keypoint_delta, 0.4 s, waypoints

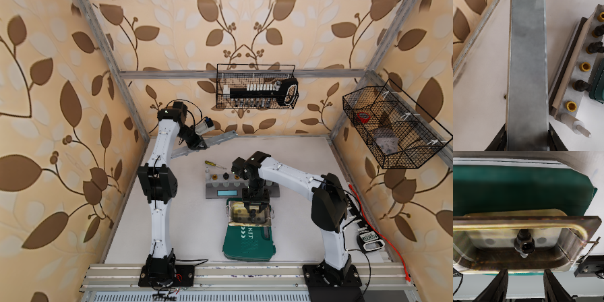R 102 757 355, 1 96 -27, 100 -2 -4, 40. L -115 657 626, 52 82 22, 42 -3 -91, 38. Camera 879, -1 75 67, 100 1 0

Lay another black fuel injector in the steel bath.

R502490500492499503501501501 L500500500484501534516499466
